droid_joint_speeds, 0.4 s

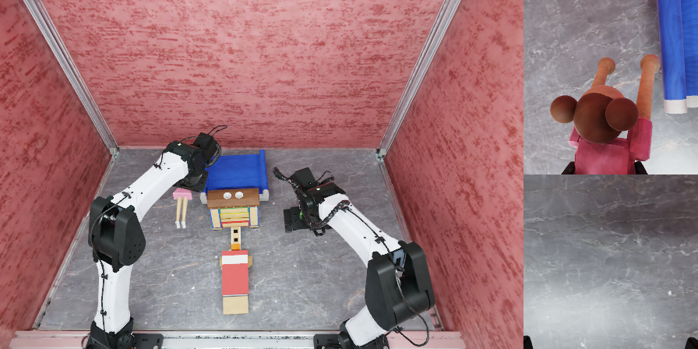R joints 22 90 70 -55 7 17, 315 -199 118, 28 -2 -96, 7 -100 4, 95. L joints -25 121 114 -70 -27 -16, 445 184 149, 36 34 -87, -2 -93 -37, 36. Camera -126 -62 893, 64 0 -77, 0 -100 0

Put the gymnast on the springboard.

[-0.26, -0.01, -0.01, 0.04, -0.08, -0.27, 0.00, -0.41, 0.02, 0.11, -0.26, -0.23, -0.52, 0.68]
